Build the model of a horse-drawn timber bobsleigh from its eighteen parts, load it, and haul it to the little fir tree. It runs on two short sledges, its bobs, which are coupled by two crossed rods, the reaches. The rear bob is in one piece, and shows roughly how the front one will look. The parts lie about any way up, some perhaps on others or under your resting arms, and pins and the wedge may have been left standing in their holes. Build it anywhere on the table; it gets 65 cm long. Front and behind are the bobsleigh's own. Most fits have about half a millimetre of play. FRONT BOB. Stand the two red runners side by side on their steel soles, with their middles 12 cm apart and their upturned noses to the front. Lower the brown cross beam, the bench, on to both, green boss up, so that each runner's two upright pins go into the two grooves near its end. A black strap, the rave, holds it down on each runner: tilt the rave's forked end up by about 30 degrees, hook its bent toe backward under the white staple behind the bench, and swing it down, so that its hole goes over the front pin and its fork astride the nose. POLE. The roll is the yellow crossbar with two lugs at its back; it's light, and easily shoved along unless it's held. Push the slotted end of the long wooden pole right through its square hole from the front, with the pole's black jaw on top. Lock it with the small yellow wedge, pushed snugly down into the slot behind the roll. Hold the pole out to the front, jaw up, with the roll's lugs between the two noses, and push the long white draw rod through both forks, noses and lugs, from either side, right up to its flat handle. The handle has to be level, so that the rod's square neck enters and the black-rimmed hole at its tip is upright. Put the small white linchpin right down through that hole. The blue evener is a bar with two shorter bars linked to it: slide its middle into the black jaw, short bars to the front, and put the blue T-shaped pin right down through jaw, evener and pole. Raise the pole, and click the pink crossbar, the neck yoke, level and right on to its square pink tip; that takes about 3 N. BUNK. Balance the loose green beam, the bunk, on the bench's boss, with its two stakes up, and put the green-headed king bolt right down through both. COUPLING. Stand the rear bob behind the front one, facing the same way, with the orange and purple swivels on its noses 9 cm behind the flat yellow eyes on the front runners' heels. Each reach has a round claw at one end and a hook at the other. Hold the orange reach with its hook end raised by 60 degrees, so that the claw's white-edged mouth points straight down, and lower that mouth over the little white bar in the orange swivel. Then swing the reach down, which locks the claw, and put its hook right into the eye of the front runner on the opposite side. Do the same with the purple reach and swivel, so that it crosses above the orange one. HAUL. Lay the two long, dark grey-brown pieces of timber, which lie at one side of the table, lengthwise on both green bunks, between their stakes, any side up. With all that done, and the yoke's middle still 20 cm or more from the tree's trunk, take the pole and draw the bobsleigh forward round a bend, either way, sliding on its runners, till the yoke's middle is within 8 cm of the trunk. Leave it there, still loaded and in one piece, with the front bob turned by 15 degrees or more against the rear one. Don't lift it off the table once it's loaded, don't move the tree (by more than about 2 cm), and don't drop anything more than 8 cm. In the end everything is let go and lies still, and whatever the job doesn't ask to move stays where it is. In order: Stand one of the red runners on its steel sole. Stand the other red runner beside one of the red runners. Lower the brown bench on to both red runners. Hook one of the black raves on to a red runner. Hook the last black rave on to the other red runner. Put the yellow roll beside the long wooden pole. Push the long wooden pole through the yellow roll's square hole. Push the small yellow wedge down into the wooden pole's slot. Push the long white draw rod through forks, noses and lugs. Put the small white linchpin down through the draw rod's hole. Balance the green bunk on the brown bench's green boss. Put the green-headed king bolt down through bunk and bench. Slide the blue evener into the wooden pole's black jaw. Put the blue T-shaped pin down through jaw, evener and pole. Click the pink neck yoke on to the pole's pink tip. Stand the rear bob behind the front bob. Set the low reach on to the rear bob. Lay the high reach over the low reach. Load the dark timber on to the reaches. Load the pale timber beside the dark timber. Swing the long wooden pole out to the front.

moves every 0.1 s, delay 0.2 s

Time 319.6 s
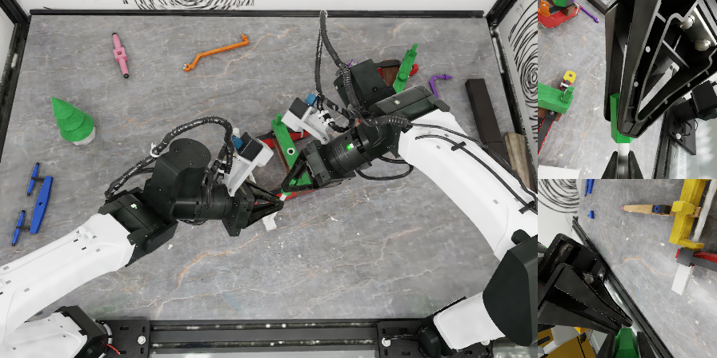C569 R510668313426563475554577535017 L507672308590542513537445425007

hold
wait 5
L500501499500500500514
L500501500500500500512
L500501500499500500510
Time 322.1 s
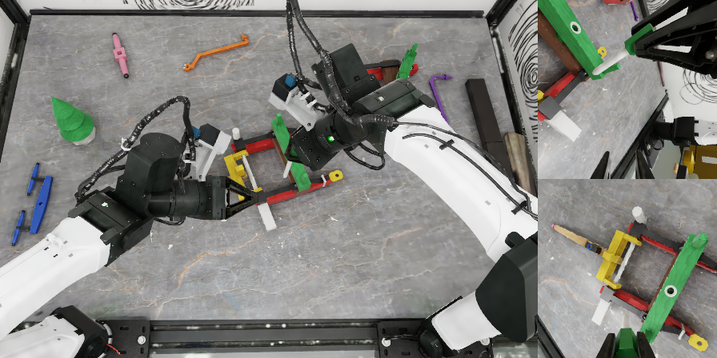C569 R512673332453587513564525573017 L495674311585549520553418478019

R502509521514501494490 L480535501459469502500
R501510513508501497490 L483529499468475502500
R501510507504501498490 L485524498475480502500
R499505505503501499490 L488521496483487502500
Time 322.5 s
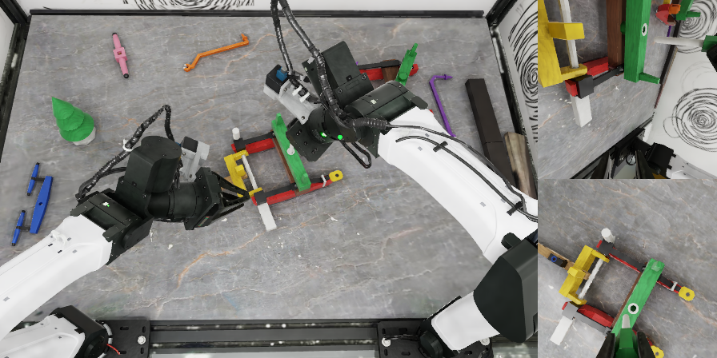C569 R513673340461587529564503576017 L491681313579557524551418527019

R498502505503501500490 L490518496488491503500
R499502504503501500490 L491516496491495503500
R499502503 L492514496493496503500
R499502502 L492514495494497503500
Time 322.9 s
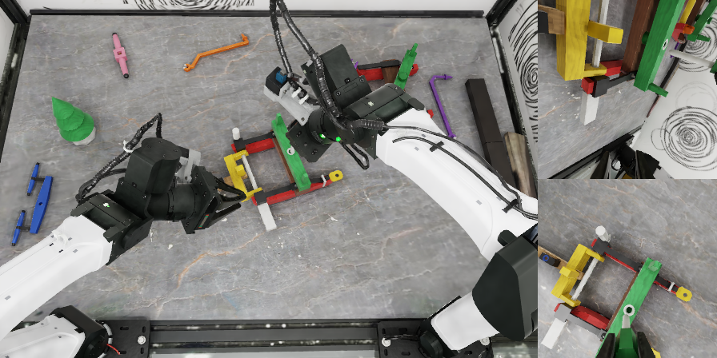C569 R514675341462588530564501577017 L490683313577559525546422543019

L493513494495498503500
L493512495496498503500
L495508497497499503500
L498503499
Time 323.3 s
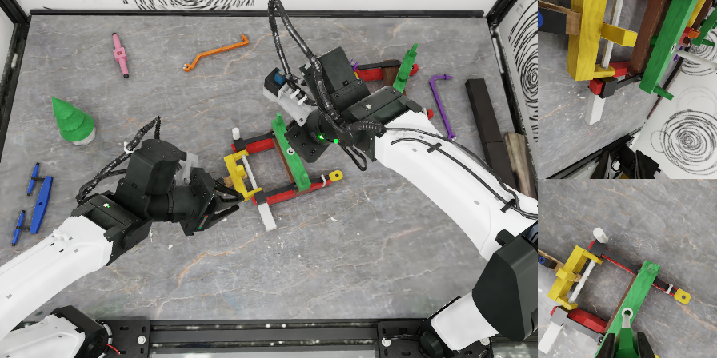C569 R513675341463587532564500576017 L489685312576561524546424547019

hold
hold
L501498501
L501498501
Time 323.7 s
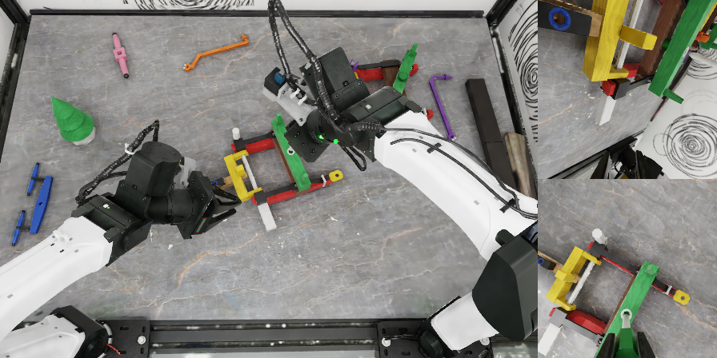C569 R513675341463587532565499576017 L488687311574563523547427549019

L501498501
L501498501
L501498501
L501498501
L501498501
L501498501
L501498501
L501498501
L501498501
L501498501
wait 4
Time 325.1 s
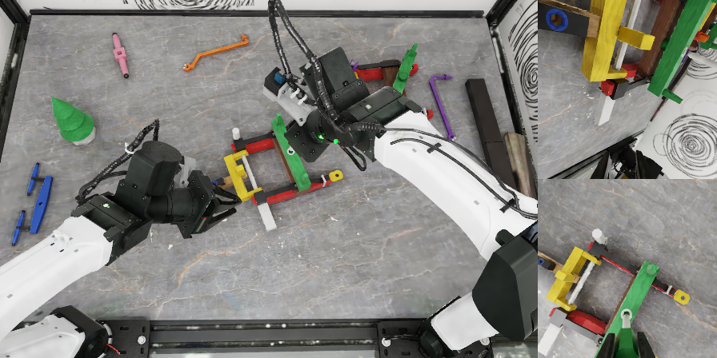C569 R513675341463587532565500576016 L488687312574563524547427549019

R500499499499500499490
R499499500499499498490
R499498500
R498496503
R497495505
R497496505
R497497505501499498490
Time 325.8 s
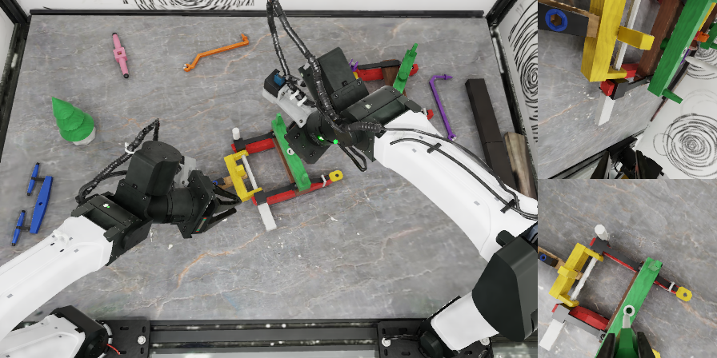C569 R513675340463588531564500576016 L488687312574563524547427549019

R498498505
R498499505
R498500505500499498490
R498501505
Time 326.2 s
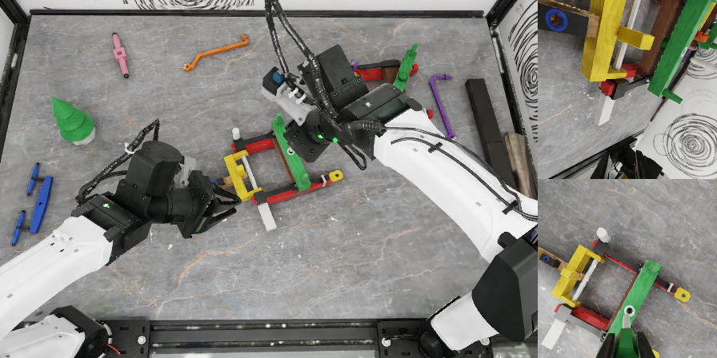C569 R513674340463588531564500577016 L488687312574563524547426549019

R497501505
R499502503
hold
hold
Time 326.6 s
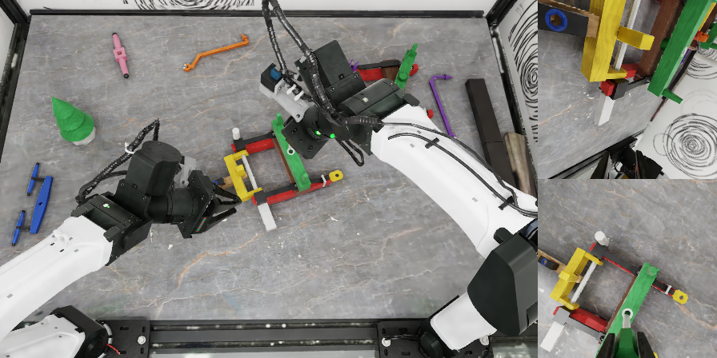C569 R512673342464588531564499577016 L488686312574563524547426549019

hold
hold
hold
hold
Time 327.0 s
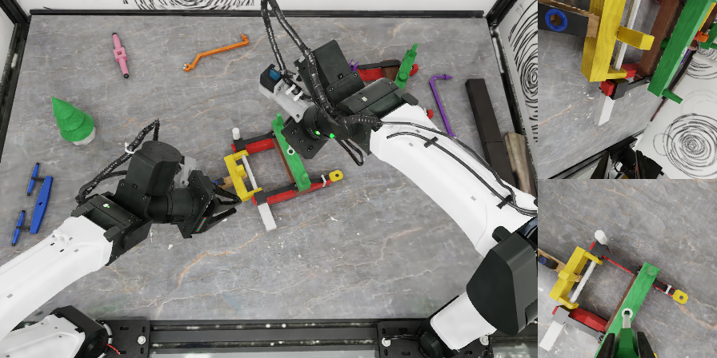C569 R512674342465588531564499577016 L488686312574563524547426549019

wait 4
R500501500
R500502500501501501490
hold
R500502500
R501503499
R502504499501502501490
R503504500
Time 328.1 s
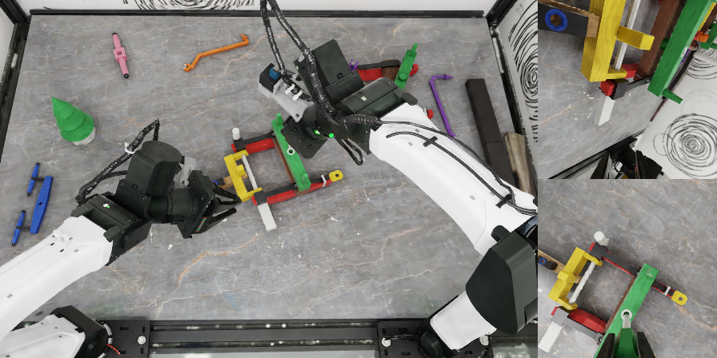C569 R512674342465588531563498577016 L488686312574563524547426549019

R503500500
R502496501502503502490
R502497500501503502490
R502497500501503502490
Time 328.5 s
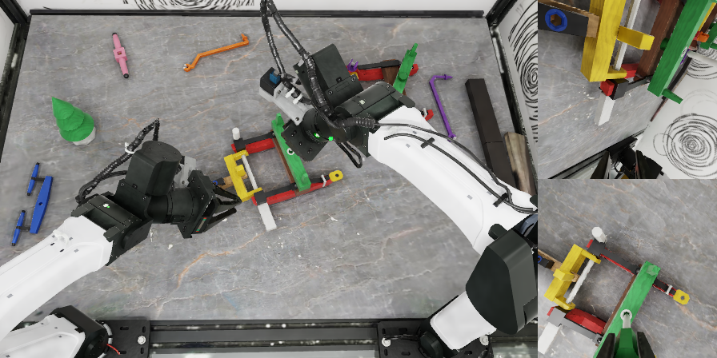C569 R513676342465588531564498577016 L488686312574563524547426549019

R502495500502502503490
R502495499502502503490
R502495499502502502490
R502492499502502502490
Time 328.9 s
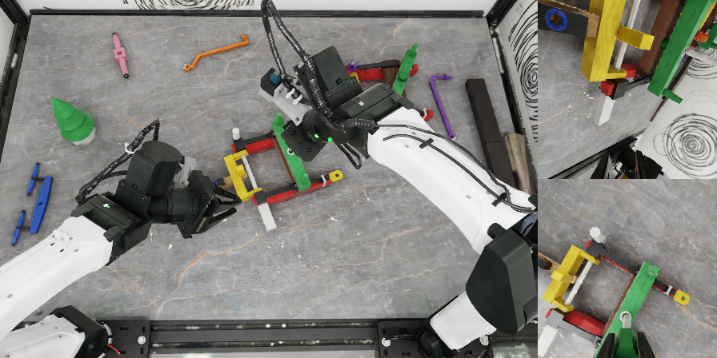C569 R513677342465588531564498576016 L488686312574563524547426549019

R502490500502502503490
R502490500502502503490
R502490500502502502490
R501490499502501502490
R501492499
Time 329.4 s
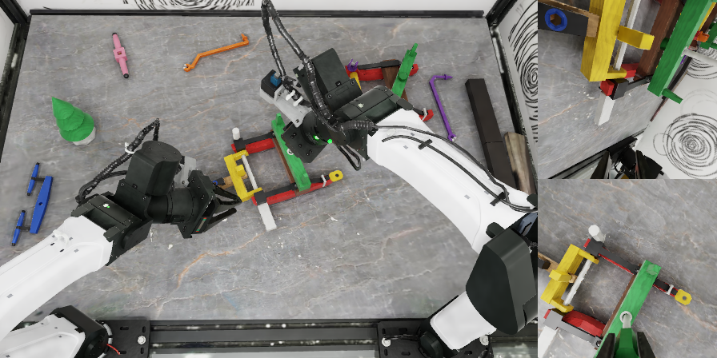C569 R513678342465588531565499576016 L488686312574563524547426549019

R501496499
R501500500
hold
hold
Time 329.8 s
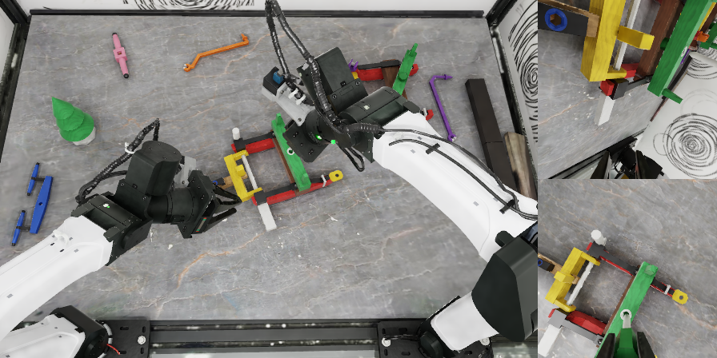C569 R513675341464587533565498576016 L488686312574563524547426549019

hold
R499503500
R499504500
R500505500
R500506500
R500506501
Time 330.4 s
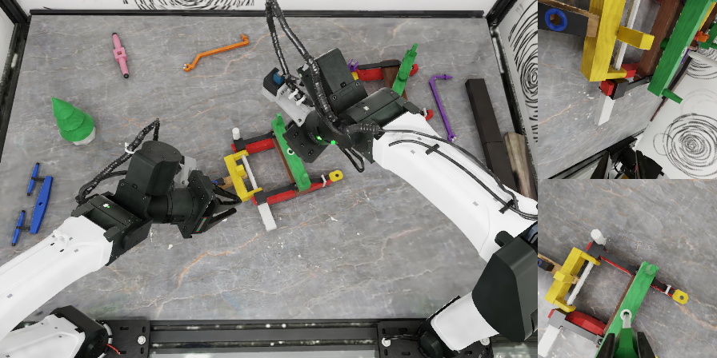C569 R513676341464587533565498576016 L488686312574563524547426549019

R499506501
R499506501
R499507501
R499509501
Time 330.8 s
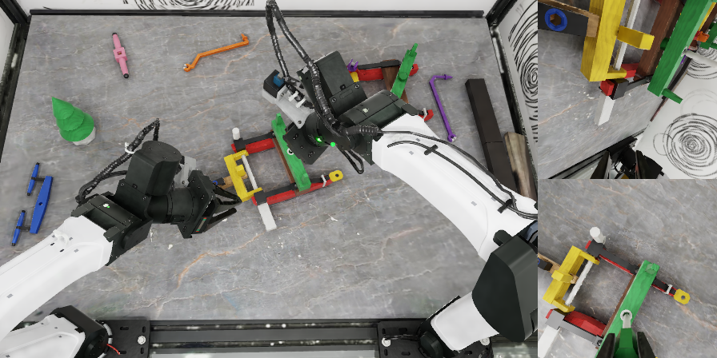C569 R513677341464587533565498576017 L488686312574563524547426549019

R499510501
R498511501
R498513501500500500490
R499512501
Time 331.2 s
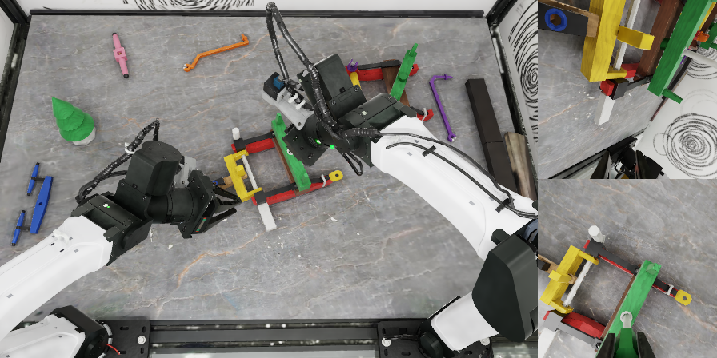C569 R513678341464587534566498576017 L488686312574563524547426549019

R499512502
R499512502
R499511502
R499513502
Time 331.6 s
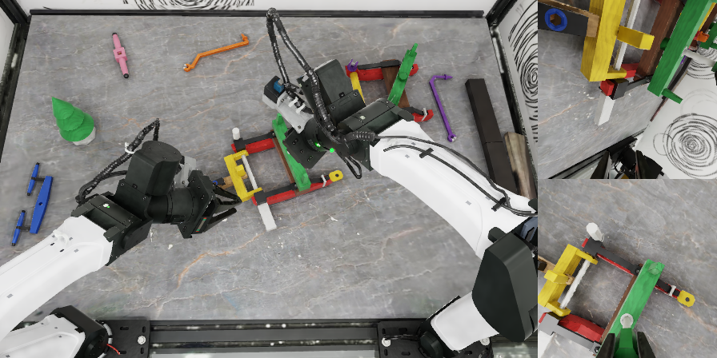C569 R513681341463587534566498575017 L488686312574563524547426549019

R499513502
R499514502
R499515502
R499516502
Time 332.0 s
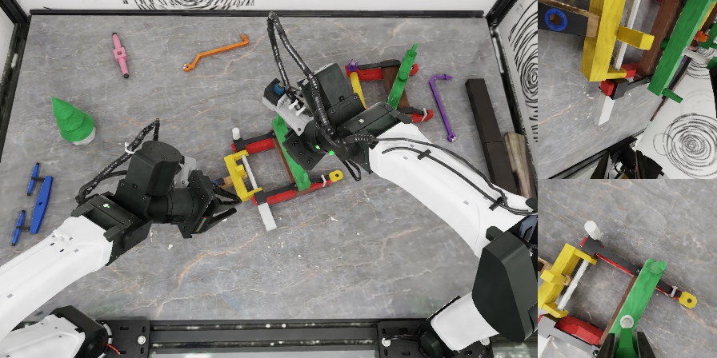C569 R513682341463586535566498575017 L488686312574563524547426549019

R499516502
R499518502
R499520502
R499520502498500499490
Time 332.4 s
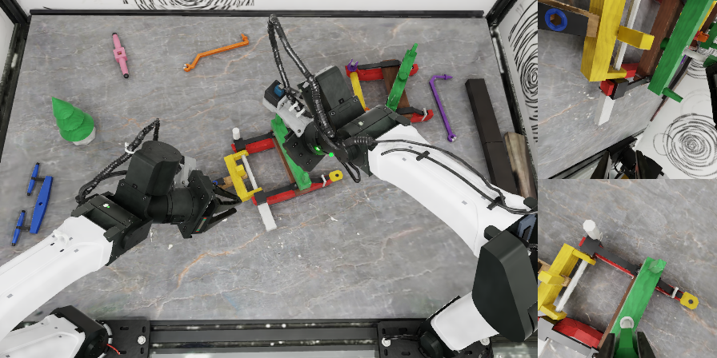C569 R513683341463586535566498575017 L488686312574563524547426549019

R499520502
R499519501
R499518500
R499515501
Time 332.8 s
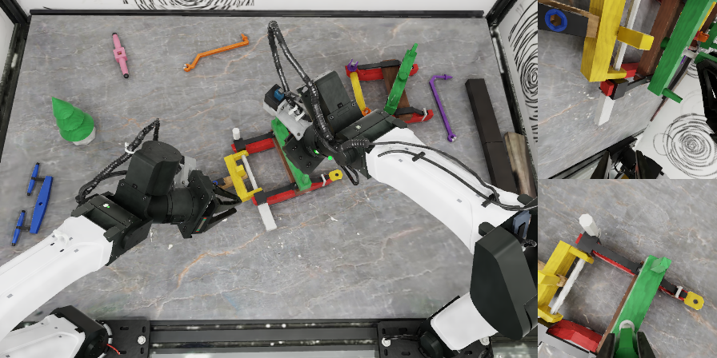C569 R513686341463586535566498575017 L488686312574563524547426549019

R499513501497500499490
R499512501497500499490
R499511501497500499490
R499511500497499499490
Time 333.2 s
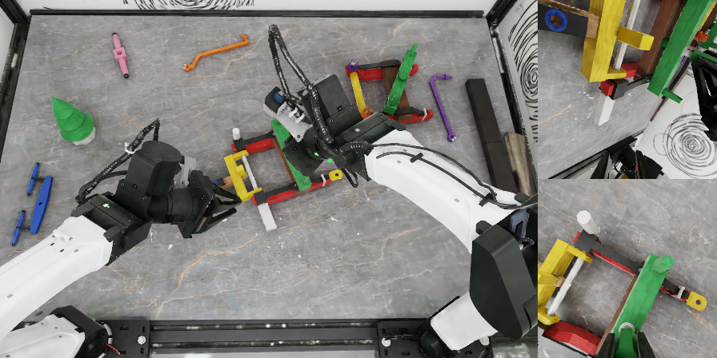C569 R513688341463586535566498575017 L488686312574563524547426549019

R499508500
R499504500
hold
hold
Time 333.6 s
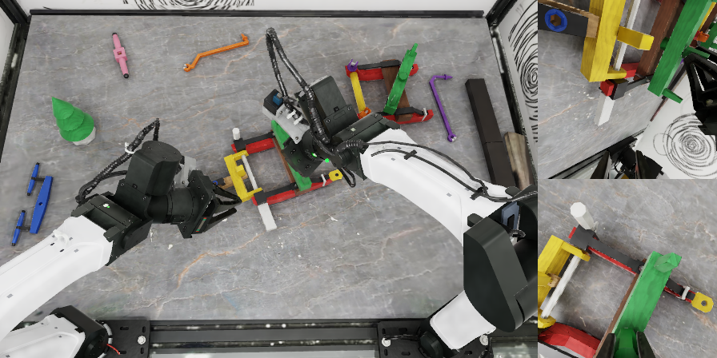C569 R513691341464587533566499575017 L488686312574563524547426549019

hold
R499499499499499500514
R499499499500500500512
R499499499500500500509
hold
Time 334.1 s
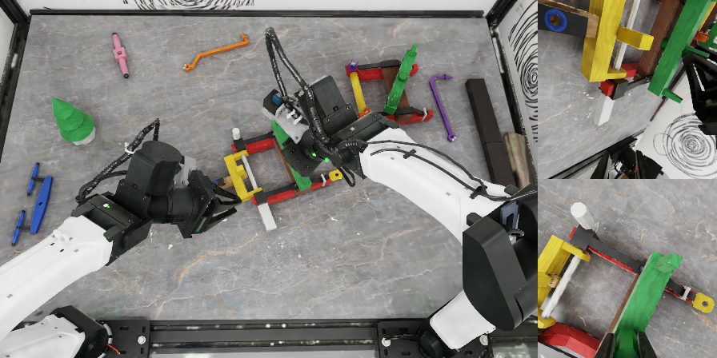C569 R513691341463587533566499575023 L488686312574563524547426549019

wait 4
R507491495500500499500 L489506507505501506500
R514482489499500498500 L477512514509502513500
R519468484 L456520526514503522506
R521454482501499500500 L439526531516503530506
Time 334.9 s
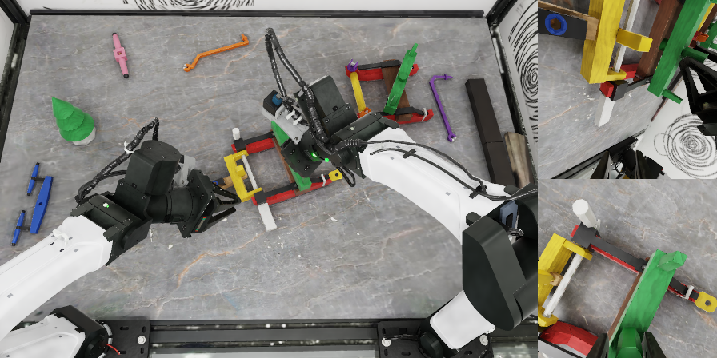C569 R513691340464588531566500575028 L487687313573563525548426547019

R541450485502502501500 L423530529515506536516
R560455487501504501500 L414532522512509540513
R578464480499508500500 L407531511507514543508
R584472472497508500500 L405529501502518544500
